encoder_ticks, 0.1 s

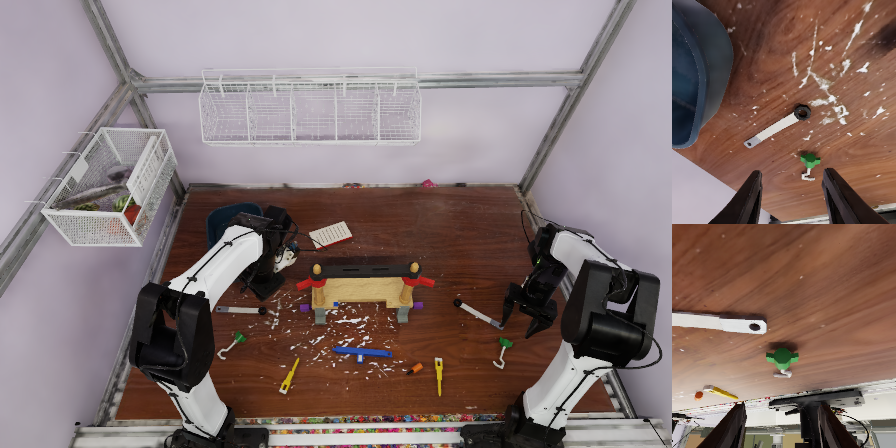R joints -18 106 73 -82 -6 11, 225 -361 68, -37 21 -90, -51 -86 1, 49. L joints -18 99 79 -70 -13 25, 309 244 109, 5 21 -98, -68 -71 -19, 46. Camera -121 63 886, 63 -1 -78, -1 -100 0
1847,3254,2880,1118,1980,2175,49,1844,3175,2947,1251,1898,2334,46

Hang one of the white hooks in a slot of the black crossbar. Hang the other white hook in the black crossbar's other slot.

1847,3254,2880,1118,1980,2175,49,1879,3224,2913,1177,1899,2357,47
